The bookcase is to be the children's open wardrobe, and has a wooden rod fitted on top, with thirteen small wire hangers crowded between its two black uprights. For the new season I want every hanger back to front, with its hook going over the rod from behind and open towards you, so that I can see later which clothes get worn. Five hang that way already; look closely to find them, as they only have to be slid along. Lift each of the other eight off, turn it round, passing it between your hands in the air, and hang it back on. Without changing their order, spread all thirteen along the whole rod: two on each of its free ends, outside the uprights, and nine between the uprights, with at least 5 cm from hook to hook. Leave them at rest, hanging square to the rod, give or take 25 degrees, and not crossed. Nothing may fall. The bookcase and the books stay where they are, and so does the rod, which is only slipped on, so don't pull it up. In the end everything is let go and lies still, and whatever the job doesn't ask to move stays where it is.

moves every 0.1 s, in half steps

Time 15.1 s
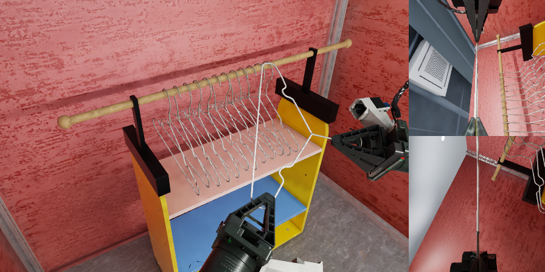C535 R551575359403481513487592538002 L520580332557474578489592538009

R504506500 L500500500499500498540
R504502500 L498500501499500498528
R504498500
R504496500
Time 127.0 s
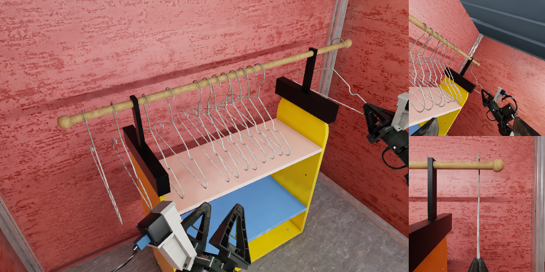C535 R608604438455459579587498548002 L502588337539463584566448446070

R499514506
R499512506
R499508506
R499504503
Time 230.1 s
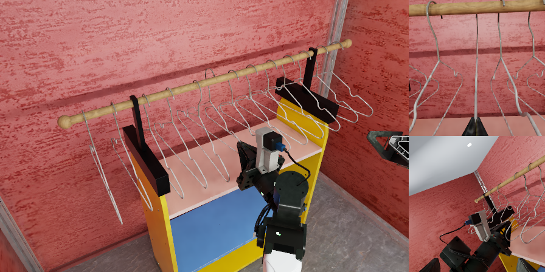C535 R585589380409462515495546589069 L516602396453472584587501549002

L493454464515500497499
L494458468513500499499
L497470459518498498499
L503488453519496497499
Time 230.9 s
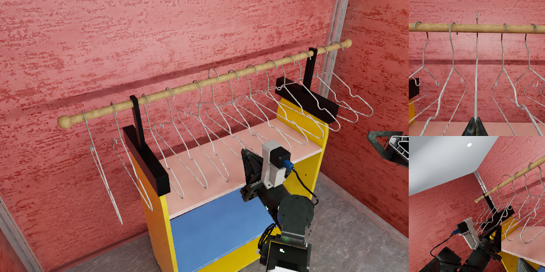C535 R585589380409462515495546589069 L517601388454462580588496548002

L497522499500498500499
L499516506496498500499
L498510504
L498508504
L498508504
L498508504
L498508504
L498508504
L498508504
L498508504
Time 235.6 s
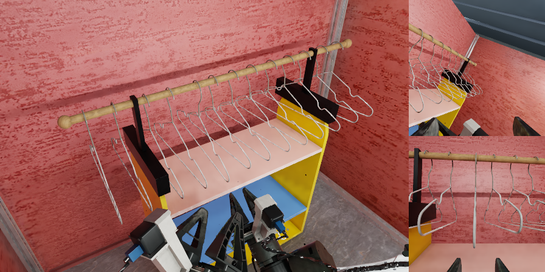C535 R514615371463454580591498541031 L501586331541462583567451444070

R496498498 L480514520494500494500
R496498498 L479514519494498494500
R496502498 L485510514495498496500
R494504499 L494506506
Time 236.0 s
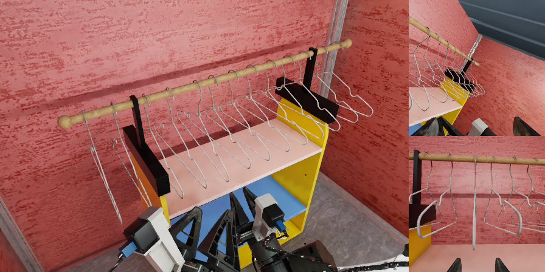C535 R514615371463453580591498541031 L499587334540463584566449446070

R494504499
R496502498
hold
R501496497
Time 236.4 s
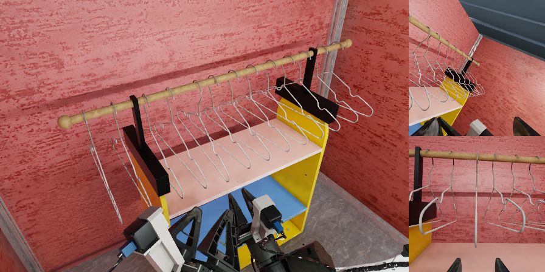C535 R513616371463454580591497540031 L499587334540463584566448446070

R502496499
R502496499
R501496497
R502496499
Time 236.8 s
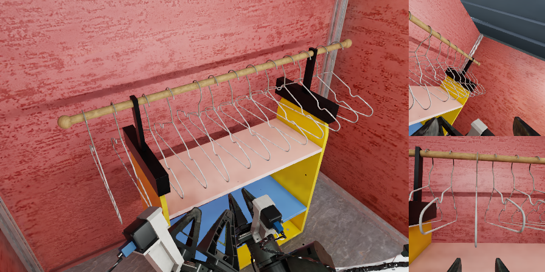C535 R513616371463454580591497540031 L498588334540464584566448446070

hold
R502496499 L501496497
L501496497
R501496497
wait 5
R481488522501498497500
R462480544503496493500
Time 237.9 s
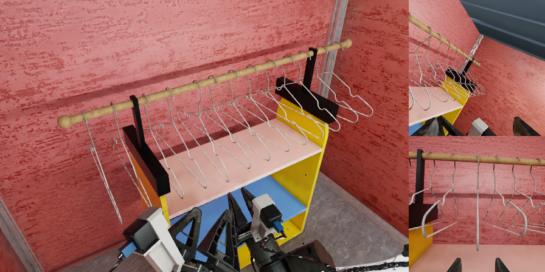C535 R512613370462453580591497542031 L499588334539463584567448446070

R460474552501496494500
R466486562500500493500
R471502552497502492500
R473508536498500494500
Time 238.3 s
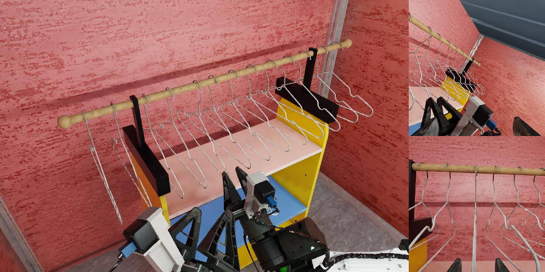C535 R510606378463451579591498541031 L499588334539463584567448446070

R476518522498500494489
R482520516497500495489
R488520515498500497494
R491518515
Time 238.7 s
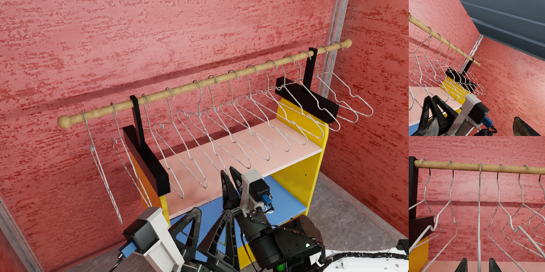C535 R508606378462452579591496542020 L499588334539463584567448446070

R494516516
R494516516
R494516513497502499490
R495512508499502498490
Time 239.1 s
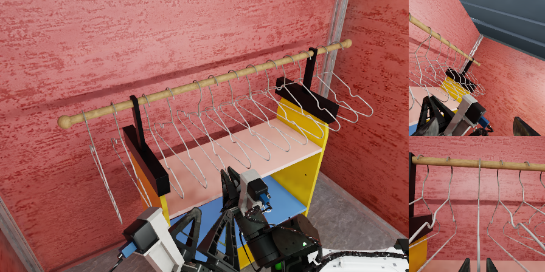C535 R508608380462452579591496542013 L499588334539463584567448446070

R498508504499500498495
hold
hold
hold
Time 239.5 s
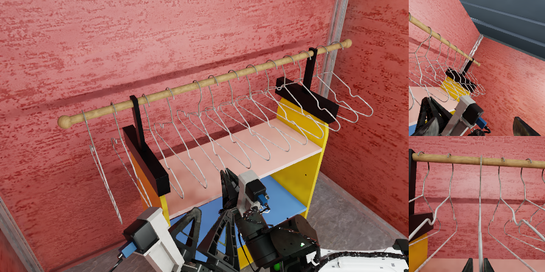C535 R507609380461453579591496542010 L499588334539463584567448446070

R503498501500502500490
R503500501500502500490
hold
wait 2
R498482494497502495499
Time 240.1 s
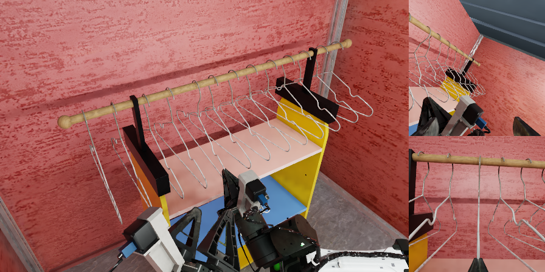C535 R507609380461453579591496542002 L499587334539463584567448446070

R495466489495502492499
R507440474496502493499
R518424458
R537420436498502501499
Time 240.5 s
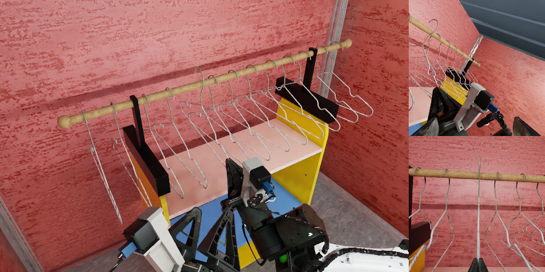C535 R509599378463454580591496540002 L499587334539463584567448446070

R553412420500502504499
R564424407
R576424401498504504499
R595418403498498511499
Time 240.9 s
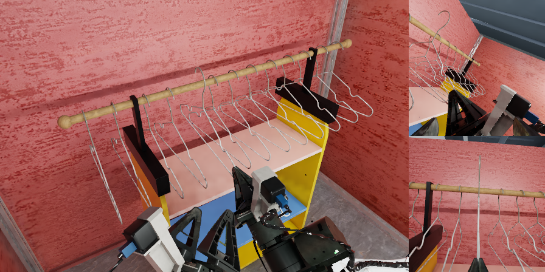C535 R512593363460455580591493542002 L499587334539463584567448446070

R606414410498492516499
R619424426500480514499
R623438433500472512499
R619456445499462506499
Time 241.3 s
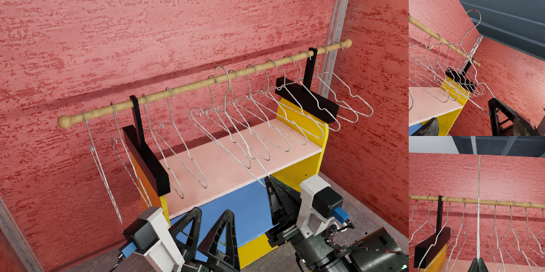C535 R527586350452456576586493550002 L499587334539463584567448446070

R611462450496454505499
R583484470486436504499
R558504486478422502499
R536520508467410500499
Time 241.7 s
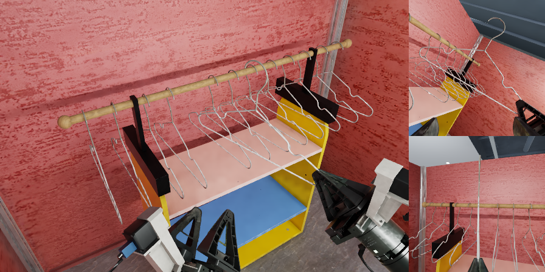C535 R544582349435458564570500571002 L499587334539463584567448446070

R522532524458402498499
R520526523460402500499
R520520513462404501499
R518508503469408503499
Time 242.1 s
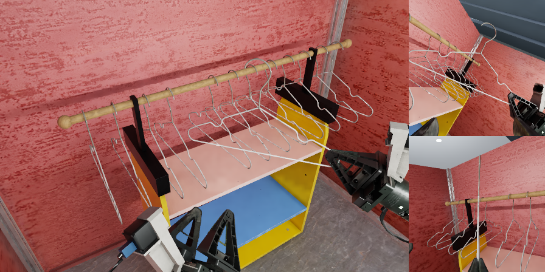C535 R552582361417464543541514590002 L499587334539463584567448446070

R522496498474412507499
R525488498478414510499
R531482497482414512499
R538480497483414511499
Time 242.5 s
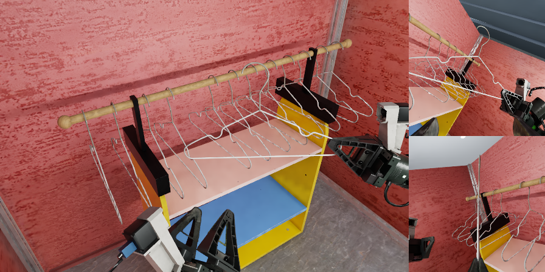C535 R557583371408466519510528596002 L499587334539463584567448446070

R540478500483412511499
R546480501485414507499
R552484502488418503499
R549486499491430504499
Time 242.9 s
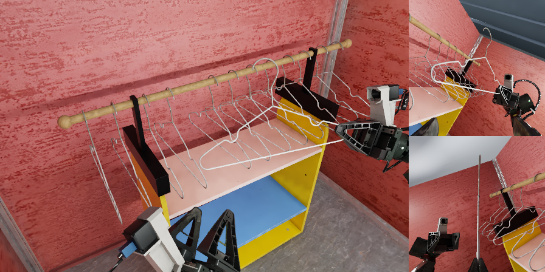C535 R563583381407464492477539589002 L499587334539463584567448446070

R546484497492442505499
R527490502491460504499
R514494510491476501499
R511486498496486500499
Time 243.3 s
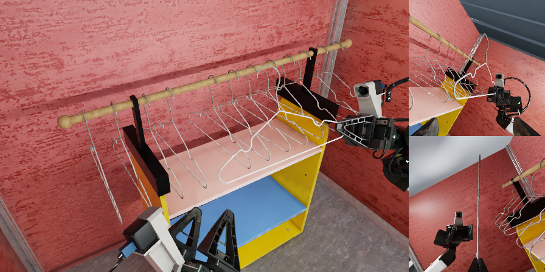C535 R565586386409464477462546580002 L499587334539463584567448446070

R509480492499494503499
R509478487
R506480491500500507499
R506482494499500506499
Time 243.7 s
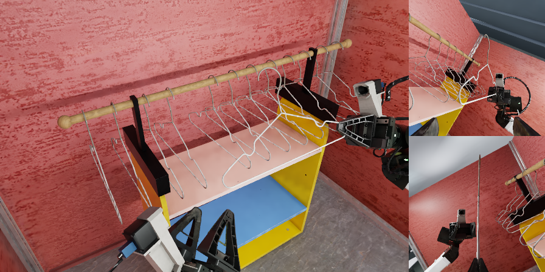C535 R565585386410465475460546579002 L499587334539463584567448446070

R505482497499502506499
R503482498499502506499
R503486501499502506499
R501490502
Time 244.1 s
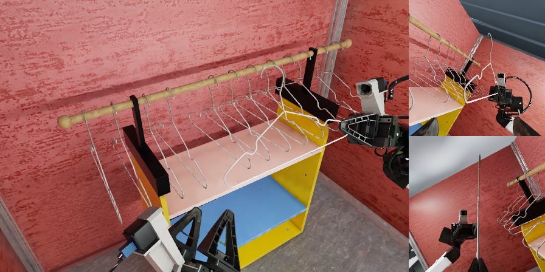C535 R566584385410464474460545579002 L499587334539463584567448446070

R500494504
R500494504
hold
hold
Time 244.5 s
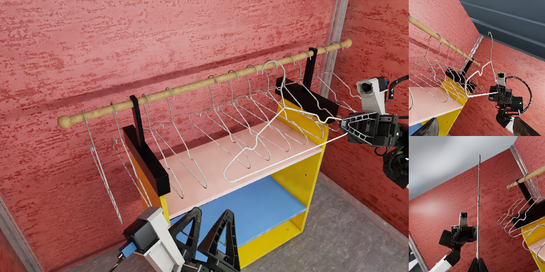C535 R566583385410463476460546579002 L499587334539463584567448446070

hold
hold
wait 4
L507492510502522503500
L514482522504544507500
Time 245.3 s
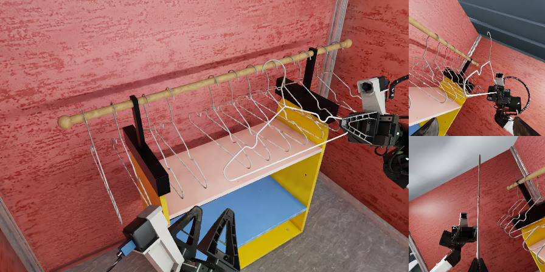C535 R566583385410462476460546579002 L499586334543462582564449443070

L519482540504558507500
L517496553499560506500
L523502561493546500500
L539490553494532499500
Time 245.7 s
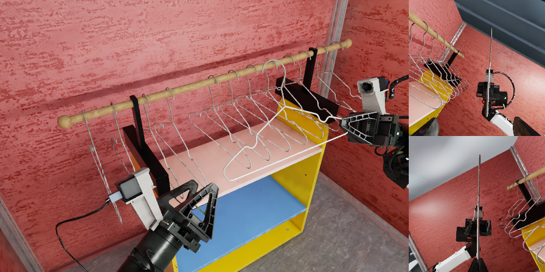C535 R566583385410462476460546579002 L497586349561463570546445431070

L555474538499520503500
L552474540499514503500
L538484544498510501466
L526494548496508498466
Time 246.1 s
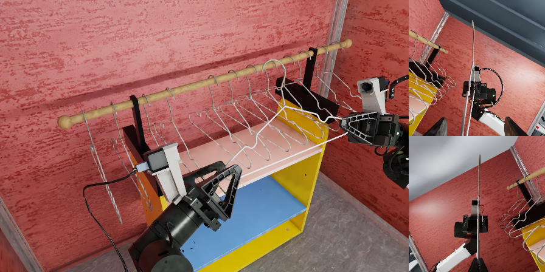C535 R566583385410462476460546579002 L507580352569463562540449424045

L509508532494504499483
L500514514497500499500
L495512503500498500464
L497512502500498500464
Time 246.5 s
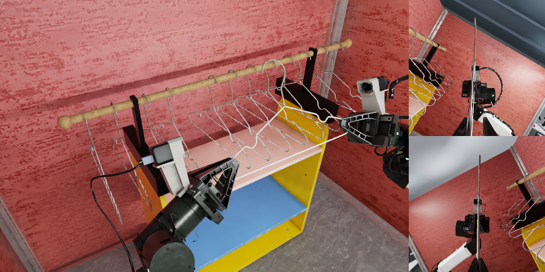C535 R566583385411462476459546579002 L508580354570463561538448424008

L498512504500498500486
L499510503
L499510503
L497510502
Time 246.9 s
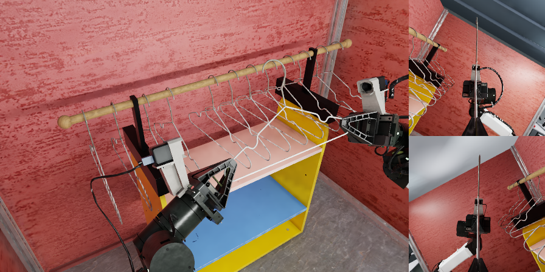C535 R566583385411463476459546579002 L508580354570463561539448424002

R500502500500500500540 L497510502
R500502500500500500540 L500506500
R501500497500500500528
L504496495
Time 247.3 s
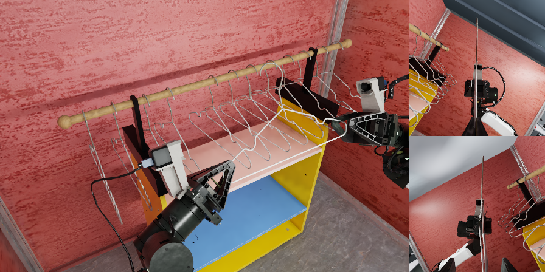C535 R566583385410463476459546579043 L508582355570463562539447425002

L503494493
L502496496
hold
hold
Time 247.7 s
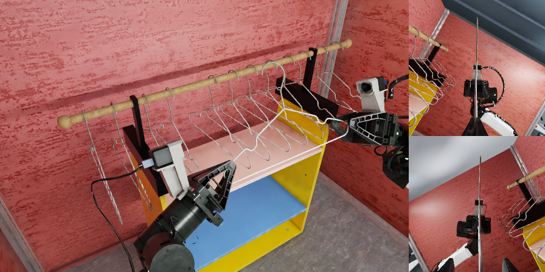C535 R566583385410463476459546579044 L508581354570463562539448424002

R530512495503500501526
R559524493504498500526
R570524498503510501513 L502498489510474505499
R567514493503518501500 L504496476522448512499
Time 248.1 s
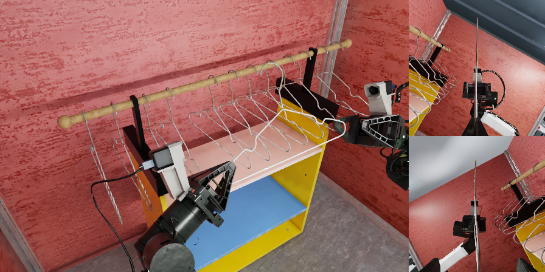C535 R573587389410462481463547580069 L508582354567464564544449426002

R551518484501534497500 L501504461530418521499
R543524489498550497500 L497508454536398529499
R541524490497560495500 L486514457540390529499
R543522496498564494500 L474518464542388528499
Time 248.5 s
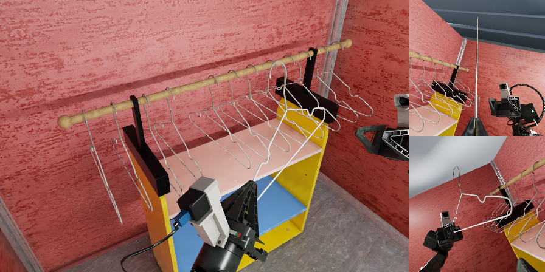C535 R581587381408462500481545587069 L515580339543454577575471441002

R531516499498546497500 L464520471540390522499
R517516504496528498500 L462516467542394518499
R501520521493514497500 L464518466540396514499
R495520525492506498500 L467516460543396515499
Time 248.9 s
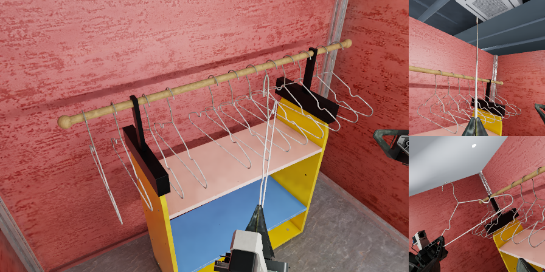C535 R586587378409461513494543590069 L517586333514442581596488475002

R494520523493502497500 L472514449544402512499
R494516516493500497500 L474512438541408509499
R495510508 L488508455530438507499
R496508505 L498504475520466506499
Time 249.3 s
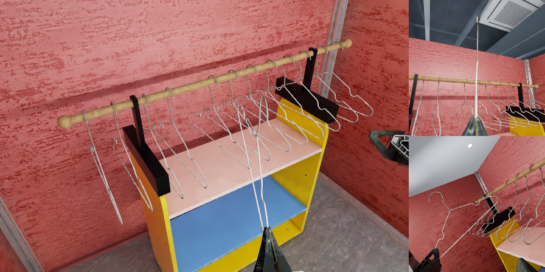C535 R585588380409462515495546589069 L519593328492433574600497508002

R498506504 L496494486514484503499
R498506504 L502498496508494502499
R498504504 L506498501507498503499
L509500503505502504499
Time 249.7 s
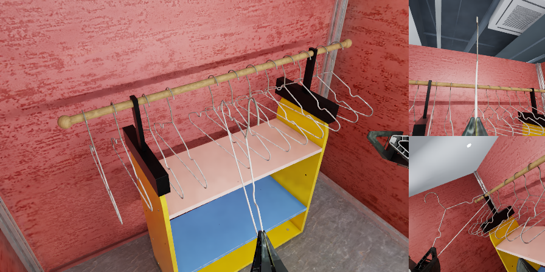C535 R585589381409462515495547588069 L517592326487430570599496515002

L513504506504504502499
R500500496 L514504507502504503499
R501500494 L513502506502504503499
R500500496 L511500502
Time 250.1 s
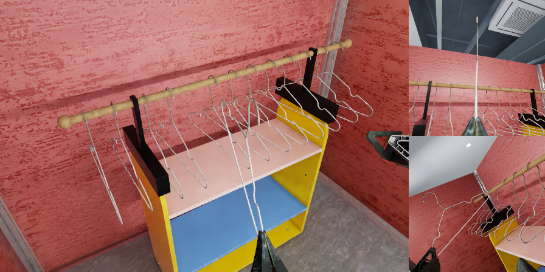C535 R585589381409462515495547588069 L517592327486430570599496515002

R501498494 L510500501
R501498494 L508500502
R502498496 L505498497
R501498494 L503496498
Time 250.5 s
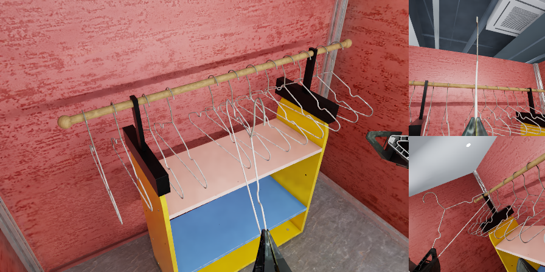C535 R585589381409462515495547588069 L518593328488429570599497514002

R501498494
R501498494
R501498494
R500498496
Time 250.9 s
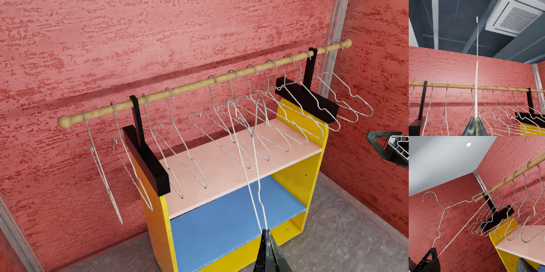C535 R585589381408463515495547588069 L519593327489429570599498513002

R501498497
R502498499
hold
hold
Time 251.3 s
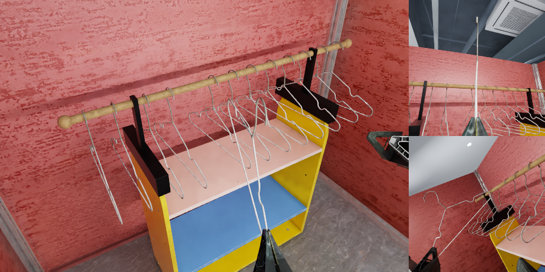C535 R585589380408462514495546588069 L519593327489429570599498513002

hold
L485512529487476491499
L474526560474454486499
L471536592465446479499
L475550616460446478499
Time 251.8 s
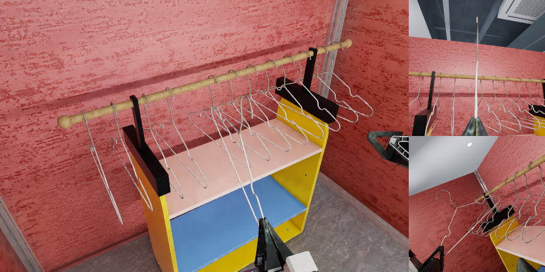C535 R585589380408462514495546588069 L519596338475438574596496529002

L474556622461456480499
L473552617464464481499
L462536603474476481499
L458534601476484482499
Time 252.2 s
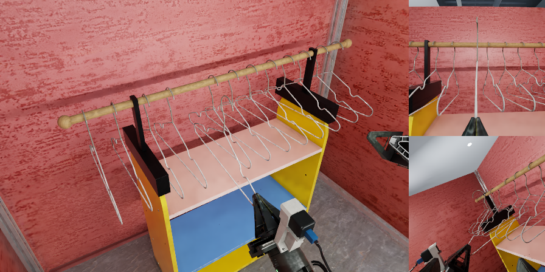C535 R585589380408462514495546588069 L519604359460454580590498544002

L454536591485492484499
L457534585493498485499
L456534579498502489499
L456530576500506493499
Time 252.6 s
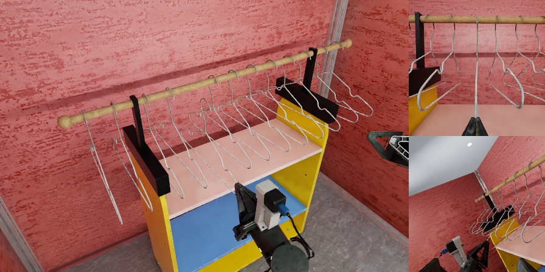C535 R585589380408462514495546588069 L511611372455462580588496548002

L456520579493506493499
L455510586486506493499
L459486576482504490499
L461472565478500488499
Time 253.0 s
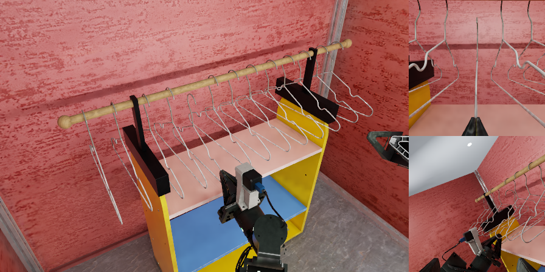C535 R585589380408462514495546588069 L504611385454468583588497548002

L475456542476500489499
L485448524473498491499
L492436505484498498499
L493428493497496502499
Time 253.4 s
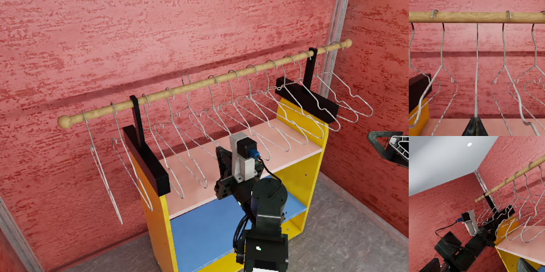C535 R585589380408462514495546588069 L503597387453473584588496548002

L499450487510496505499
L504466483519496507499
L502502489513496506499
L503522491508498505499
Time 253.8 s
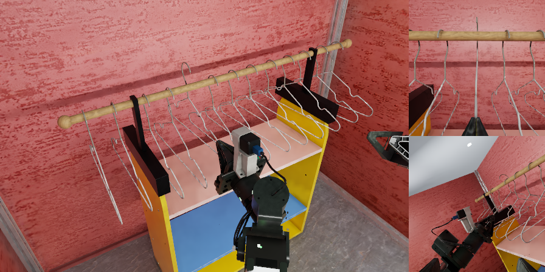C535 R585589380408462514495546588069 L504595387453469583587497548002

L501514487507498503499
L495488477510498501499
L493464467513500499499
L493460467515500497499
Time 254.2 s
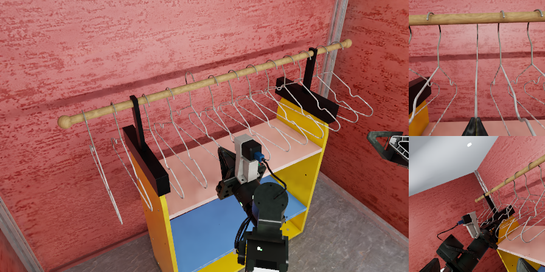C535 R585589380408462514495546588069 L504599388454470583587500549002

L492466469512500497499
L494472475511500498499
L499484465513498499499
L501498457517496501499
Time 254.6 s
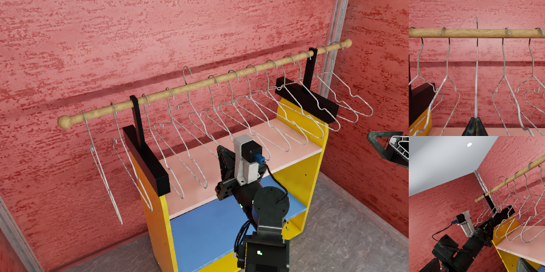C535 R585589380408462514495546588069 L504596384454465581588497548002

L507516462514496500499
L506522472513496501499
L501524483509496499499
L497526488504494500499
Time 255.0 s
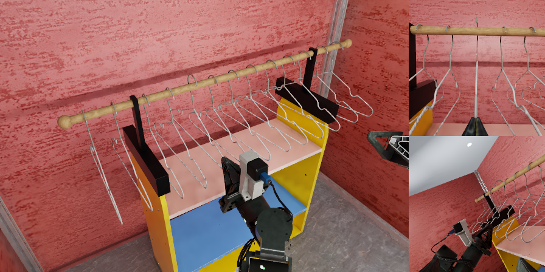C535 R585589380408462514495546588069 L506601380455461580588496548002

L498518497500496500499
L499514503496498500499
L498508504
L498508504
L498508504
L498508504
L498508504
